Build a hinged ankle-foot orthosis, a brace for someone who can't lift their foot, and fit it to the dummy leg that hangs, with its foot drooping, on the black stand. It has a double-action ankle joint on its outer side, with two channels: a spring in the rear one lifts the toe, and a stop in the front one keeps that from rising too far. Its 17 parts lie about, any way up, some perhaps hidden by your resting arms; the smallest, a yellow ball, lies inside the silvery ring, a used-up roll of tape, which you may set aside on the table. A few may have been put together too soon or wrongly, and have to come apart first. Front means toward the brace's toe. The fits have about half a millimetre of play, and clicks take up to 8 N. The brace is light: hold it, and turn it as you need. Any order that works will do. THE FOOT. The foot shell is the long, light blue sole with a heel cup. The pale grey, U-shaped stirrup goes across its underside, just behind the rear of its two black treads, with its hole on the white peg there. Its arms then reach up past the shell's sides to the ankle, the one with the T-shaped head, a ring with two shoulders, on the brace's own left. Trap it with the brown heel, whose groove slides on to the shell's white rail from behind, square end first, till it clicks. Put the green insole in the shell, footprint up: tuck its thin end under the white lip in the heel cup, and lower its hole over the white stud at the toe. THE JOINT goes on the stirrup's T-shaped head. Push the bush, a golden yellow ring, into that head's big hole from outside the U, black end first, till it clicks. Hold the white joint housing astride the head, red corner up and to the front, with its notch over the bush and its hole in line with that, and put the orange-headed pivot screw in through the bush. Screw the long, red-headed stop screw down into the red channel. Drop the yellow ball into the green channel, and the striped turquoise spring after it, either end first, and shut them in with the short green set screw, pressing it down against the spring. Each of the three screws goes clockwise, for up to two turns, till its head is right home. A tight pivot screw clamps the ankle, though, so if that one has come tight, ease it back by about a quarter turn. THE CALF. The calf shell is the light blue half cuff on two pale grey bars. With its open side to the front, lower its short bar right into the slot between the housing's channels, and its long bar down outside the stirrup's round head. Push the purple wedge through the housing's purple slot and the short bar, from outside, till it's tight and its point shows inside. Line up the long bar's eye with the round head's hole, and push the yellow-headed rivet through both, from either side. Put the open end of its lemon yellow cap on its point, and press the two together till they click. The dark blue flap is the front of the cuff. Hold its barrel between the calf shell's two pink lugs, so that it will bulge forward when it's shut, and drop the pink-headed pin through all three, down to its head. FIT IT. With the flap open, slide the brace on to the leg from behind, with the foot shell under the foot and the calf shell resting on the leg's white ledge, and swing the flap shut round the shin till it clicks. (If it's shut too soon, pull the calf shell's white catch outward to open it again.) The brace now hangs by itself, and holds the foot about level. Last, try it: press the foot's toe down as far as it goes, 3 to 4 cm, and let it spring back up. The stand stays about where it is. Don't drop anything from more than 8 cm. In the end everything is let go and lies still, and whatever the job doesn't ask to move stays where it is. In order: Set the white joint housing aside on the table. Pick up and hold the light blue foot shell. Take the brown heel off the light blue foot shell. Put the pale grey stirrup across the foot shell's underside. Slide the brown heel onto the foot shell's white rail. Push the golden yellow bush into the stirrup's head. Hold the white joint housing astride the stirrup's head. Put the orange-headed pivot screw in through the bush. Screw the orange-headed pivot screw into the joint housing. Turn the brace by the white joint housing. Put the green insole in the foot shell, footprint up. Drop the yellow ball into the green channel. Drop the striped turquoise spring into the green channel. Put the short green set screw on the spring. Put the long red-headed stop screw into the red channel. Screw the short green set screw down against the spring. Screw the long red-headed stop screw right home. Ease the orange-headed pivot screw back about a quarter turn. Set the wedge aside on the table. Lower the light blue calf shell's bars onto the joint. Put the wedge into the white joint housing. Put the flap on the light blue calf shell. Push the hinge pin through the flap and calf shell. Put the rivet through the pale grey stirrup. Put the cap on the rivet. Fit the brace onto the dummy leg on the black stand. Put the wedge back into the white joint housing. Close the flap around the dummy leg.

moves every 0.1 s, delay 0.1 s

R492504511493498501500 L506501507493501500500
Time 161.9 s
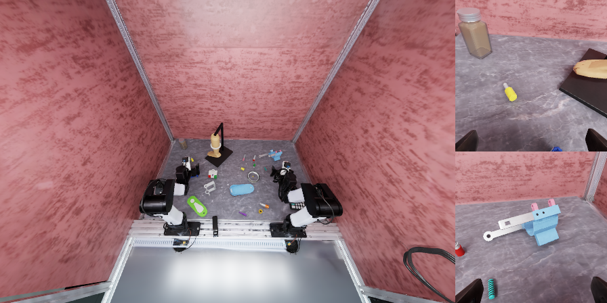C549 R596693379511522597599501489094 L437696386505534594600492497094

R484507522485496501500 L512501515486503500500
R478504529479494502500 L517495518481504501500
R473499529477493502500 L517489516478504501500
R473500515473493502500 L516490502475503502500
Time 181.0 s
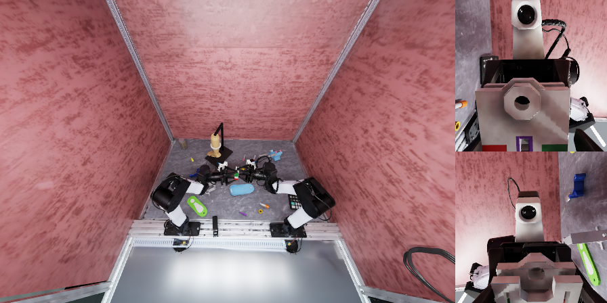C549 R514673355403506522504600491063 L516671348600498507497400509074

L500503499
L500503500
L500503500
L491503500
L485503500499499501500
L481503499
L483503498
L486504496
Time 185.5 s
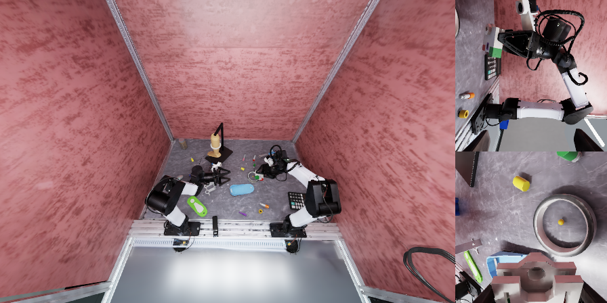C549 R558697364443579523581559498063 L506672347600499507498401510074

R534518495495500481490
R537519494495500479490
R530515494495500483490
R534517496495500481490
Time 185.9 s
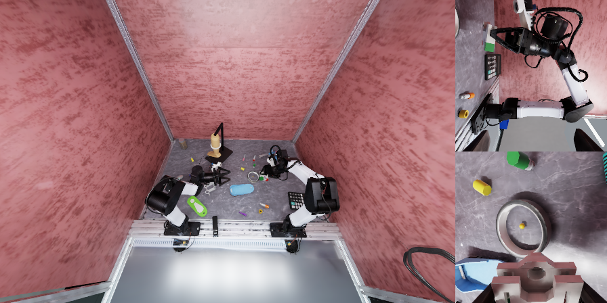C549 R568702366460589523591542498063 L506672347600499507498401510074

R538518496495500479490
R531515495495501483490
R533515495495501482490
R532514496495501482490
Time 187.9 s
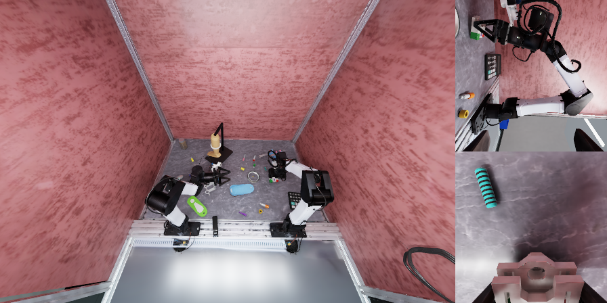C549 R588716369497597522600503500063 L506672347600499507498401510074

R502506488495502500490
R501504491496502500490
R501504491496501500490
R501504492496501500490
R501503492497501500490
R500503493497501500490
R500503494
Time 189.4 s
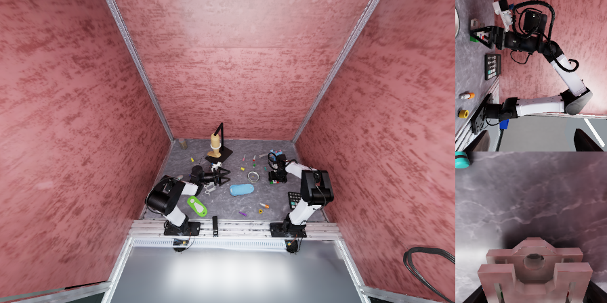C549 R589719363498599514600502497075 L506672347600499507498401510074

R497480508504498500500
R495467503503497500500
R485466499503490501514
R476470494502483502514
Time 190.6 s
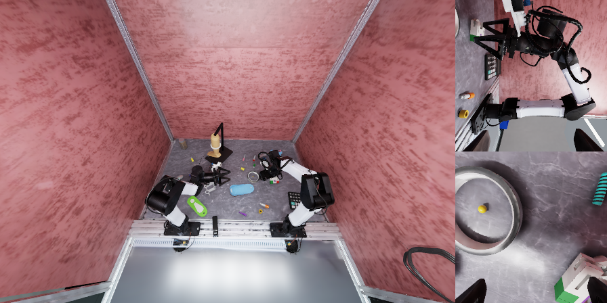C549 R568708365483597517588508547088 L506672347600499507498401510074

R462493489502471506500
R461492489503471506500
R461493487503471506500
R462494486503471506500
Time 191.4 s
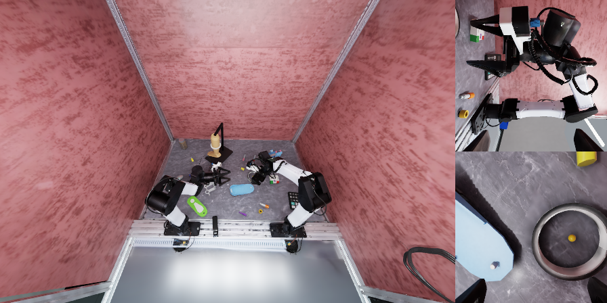C549 R547705359466594510551509586088 L506672348600499508498400509074

R464494480503471508500 L478504527510487511500
R464494479503471508500 L476506532511485513500
R464493478503471508500 L477508536511484514500
R465493478504472508500 L477510536511484515500
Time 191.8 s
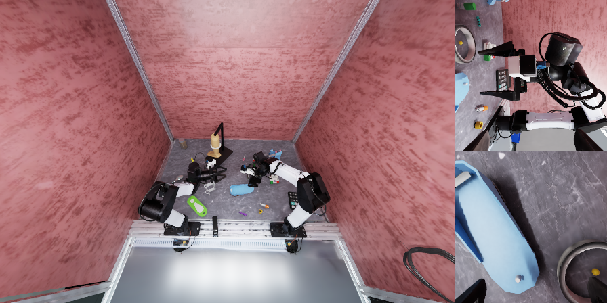C549 R537703354459591504526507596088 L498672356597507522507400499074

R474495482502479506500 L484509526508489511500
R477496483501481506500 L485506524508490511500
R479496484501482506500 L486503522508490510500
R478496483501482506500 L485499524509490509500
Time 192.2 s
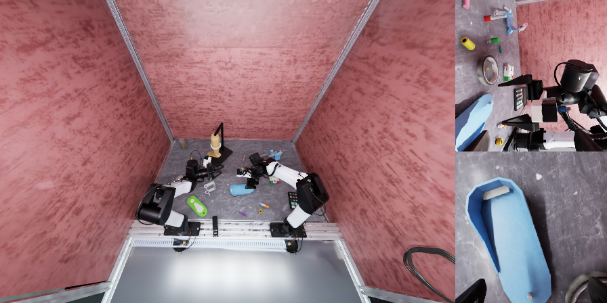C549 R530702351455589500507504600088 L493675362593516533519402494074

R482498485500486505500 L489497520508492507500
R484498487500487505500 L491497518507493506500
R486498488500489505500 L492496516507494506500
R485498488500489505500 L492495516507494505500
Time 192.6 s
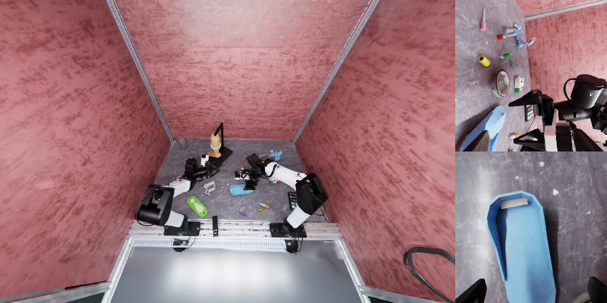C549 R526701348453588497495501600088 L490677366589520540525404491074

R485497488499489504500 L492494516507495504500
R486497488499490504500 L492493515506495504500
R487498489499490504500 L493493515506495504500
R488499487498490504500 L493493515506495504500
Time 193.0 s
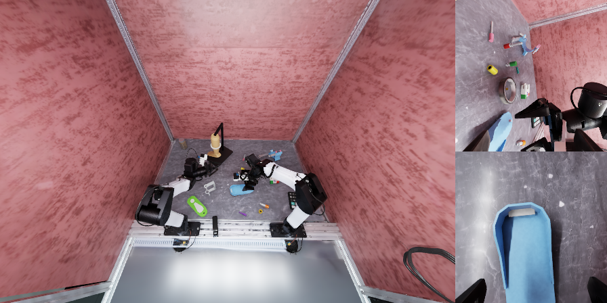C549 R523700346451587495488499599088 L487677369587522545529405489074

R490499489498492503500 L495493512505496503500
R492499490498494503500 L497492510505497502500
R494499492498496502500 L498492508504499501500
R495499492497497502500 L499491508504499501500
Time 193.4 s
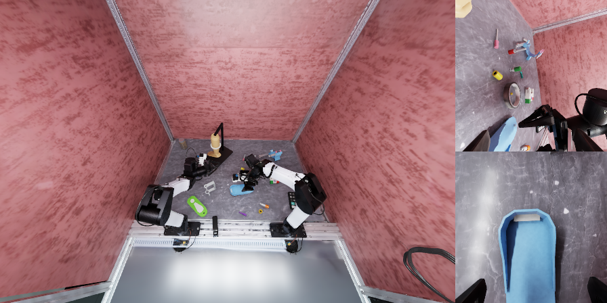C549 R522700345451587493484498599088 L486678370585523547532406488074

R495500492497497502500 L499491507504499501500
R495499492497497502500 L500491507503499501500
R496500493497497502500 L500492506
R498500495 L500495503
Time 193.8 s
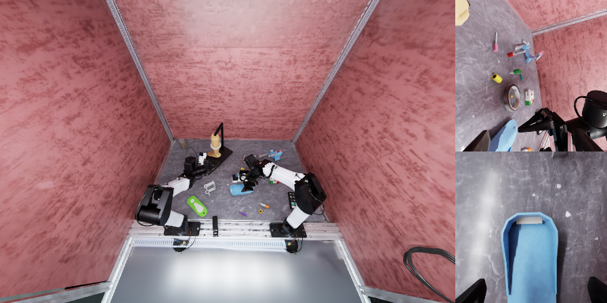C549 R521700344449586491482499598088 L486676372585522548532406486074

R499501497
hold
hold
hold
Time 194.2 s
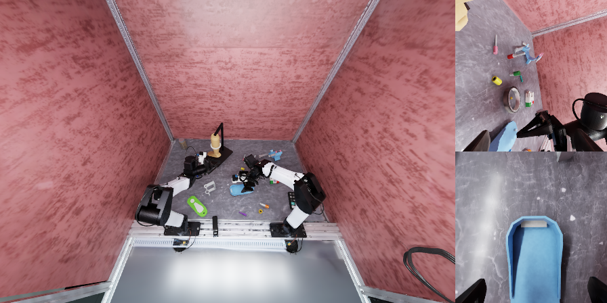C549 R521700343449585489481501598088 L486676372584522549533407486074

hold
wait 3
R494511499
R488521498
R488521498
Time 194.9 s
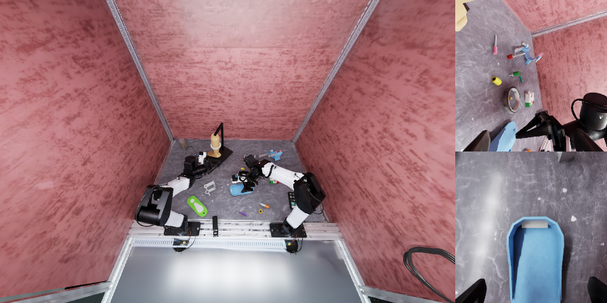C549 R519701343449585489479500598088 L486675372584522549533407486074

R489524498501502500500
R492523499501503500500
R492523499502503500500
R494522500501503499500
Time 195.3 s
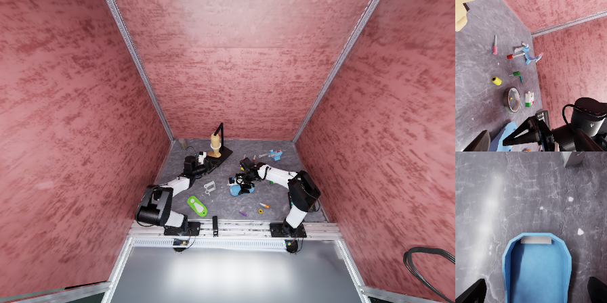C549 R515707342448585488478500598088 L486675372584522549533407486074

R496517501501503499500
R498515502502503499500
R500515501501503498500
R500516500501503498500
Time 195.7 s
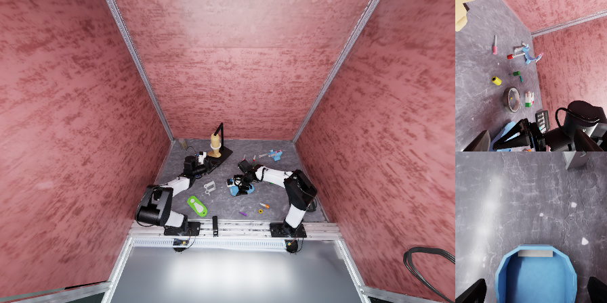C549 R512710342447584489478499598088 L486675372584522549533407486074

R500517500501503497500
R501517500501503497500
R502515500501503497500
R504512501501503498500
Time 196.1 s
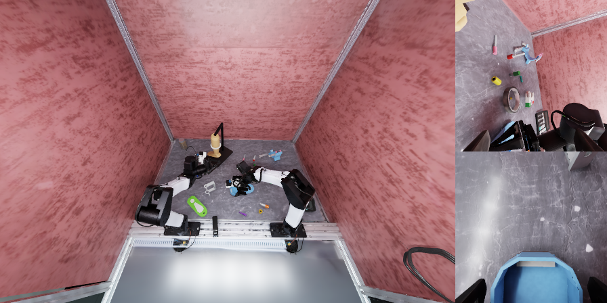C549 R510712341447584488478500598088 L486675372584522549533407486074

R505510501501503498500
R506509501501503497500
R506508501501503497500
R506508500501503497500
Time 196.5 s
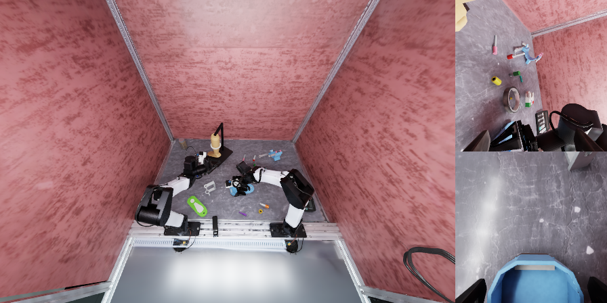C549 R510713342447584489479499598088 L486675372584522549533407486074

R505507500501502498500
R503504501
R501501502
hold
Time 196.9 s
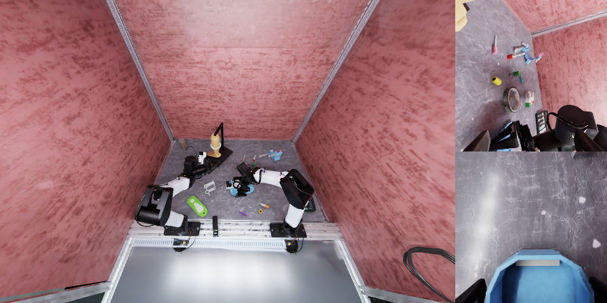C549 R512715342448585491481499598088 L486675372584522549533407486074

hold
hold
R501500499499500500460
R500500499499500500460
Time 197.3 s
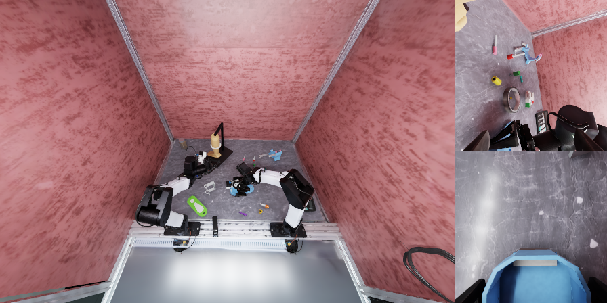C549 R512715342448585491481499598071 L486675372584522549533407486074

R500499499500500500460
R500499500500500500460
R500499500500500500460
R500499500500500500460
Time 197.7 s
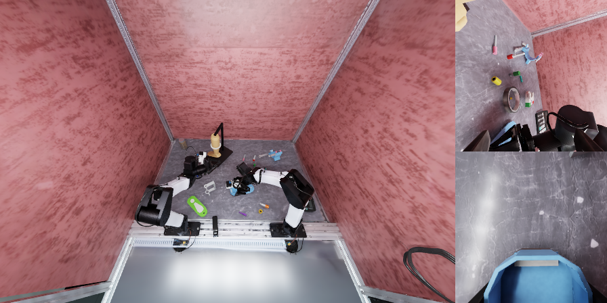C549 R512715342448585491481499598068 L486675372584522549533407486074

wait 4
R501488501498502500490
R502477503496505500490
R501476505492511500490
R498475507489516501490
R496477510487520503490
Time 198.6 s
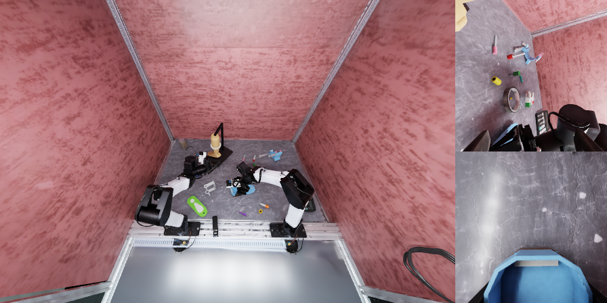C549 R513713341451586488488506599068 L486675372584522549533407486074

R494479510485521503490
R493480509484522504490
R492482509483522504490
R492485508482522504490 L502486498501501501514
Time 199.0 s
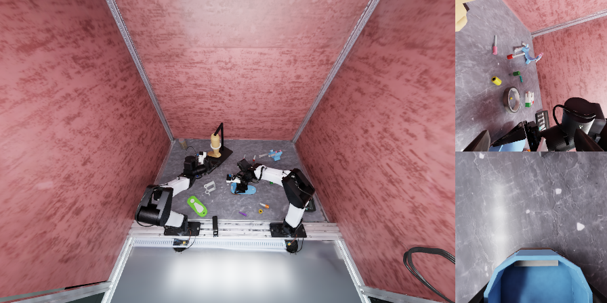C549 R513710344448585488510519598068 L486675372584522549533407486074

R493487508481522503490 L503472496502501502514
R492489508481522503490 L506471491507502508508
R493489508480522503490 L508480486511503514500
R493488509480521503490 L510501481511503520500
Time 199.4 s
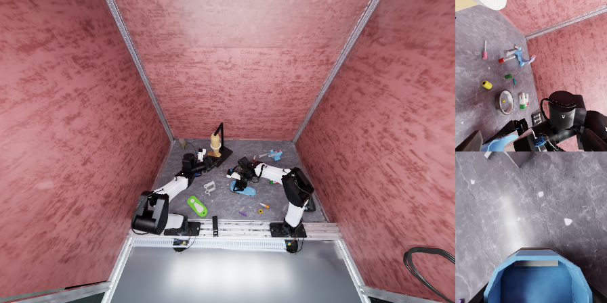C549 R513708346446583486531534589068 L488664370585520549535410476087

R493487509480521503490 L509514481511501523500
R492487509480521503490 L507516482512501524500
R493487508480521503490 L506515484514500525500
R493487508480521503490 L504514484515500525500
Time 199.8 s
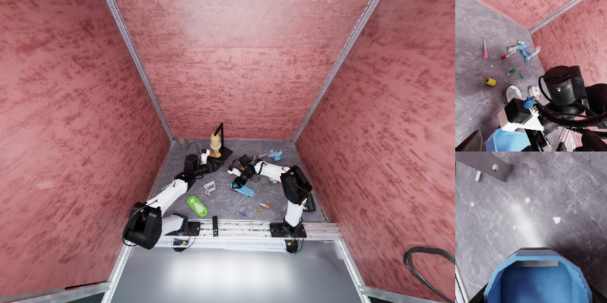C549 R512707348444581484549548573068 L492664363582529550551423462087

R493487508480521503490 L504514485516500525500
R493486509480521503490 L503514485516500525500
R493486509479521503490 L503515485516499526500
R494486509479520502490 L502516485515499526500
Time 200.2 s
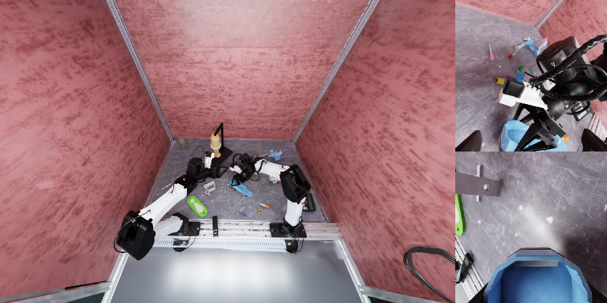C549 R512706350441579483563558551068 L496664356577536553563443447087

R494486509479520502490 L501517485515499526500
R494486509479520502490 L500517487515498526500
R494486508479520502490 L500516487516498527500
R495486509479520502490 L500516487516498527500
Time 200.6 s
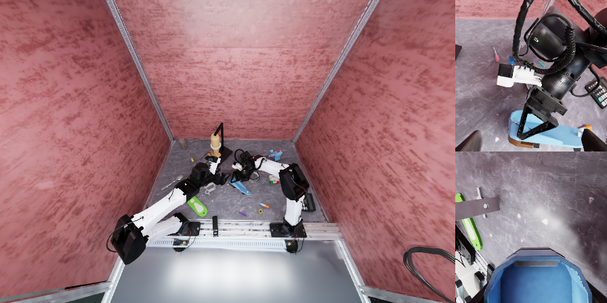C549 R512704352439577481572564526068 L499665349571541557570467437087

R495486509479520503490 L498515488517497527500
R495486510478519503490 L498514489517497526500
R495486510478519503490 L497512489517497526500
R494485510478519502490 L497512490517496526500
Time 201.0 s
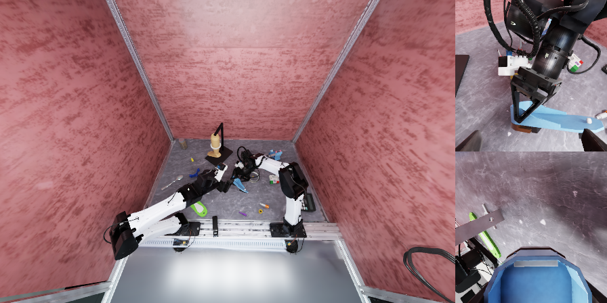C549 R512703355436574479576565498068 L503666342564545562572494431087

R495485509478519502490 L497511490518496526500
R495484509478519502490 L497509491519496526500
R496485509478519502490 L497509492519496526500
R497485509477518502490 L501513500518496526500
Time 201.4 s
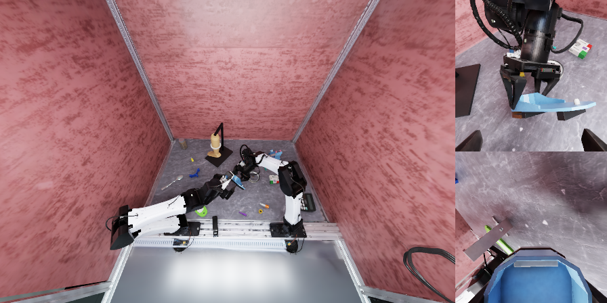C549 R512701357434572478575560471068 L506667335557545569568521430087

R496485510477518502490 L505515507518496525500
R496486509481515503490 L505514516514495519500
R496487506485512503490 L505506519510495511500
R496488504488508504490 L504500519507496504500
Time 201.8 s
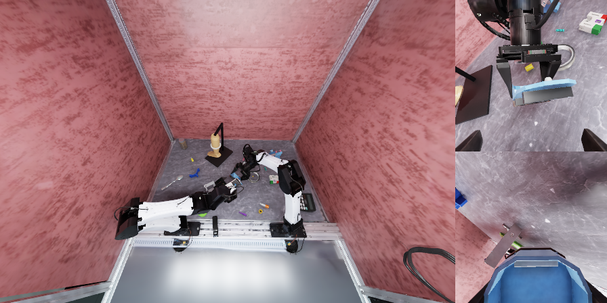C549 R513700359432569477569552450068 L508673336548547574561543434087

R496488504491506504490 L504498517505496501500
R496488505493505505490 L504498517504497500500
R496489505494504505490 L504500515503497500500
R496489505494504505490 L505501514502498500500
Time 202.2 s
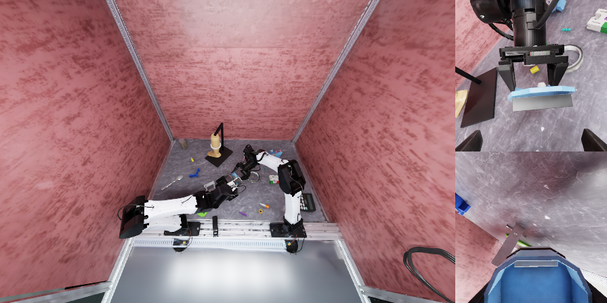C549 R513699359431568476566547442068 L509673340546545577562546436087

R496489506494503505490 L506502513
R496490506495503505490 L505502511
R496490505497502505490 L505501508
R496490503498501505490 L504499505
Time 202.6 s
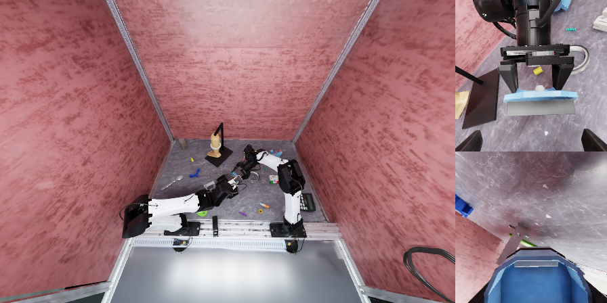C549 R513699360430567476565545438068 L509674342545544577562546437087

R496490503499500505490 L504500504
R496490503499500505490 L503500504
R496491503499500504490 L503501504
R497494503499500503490 L502501503
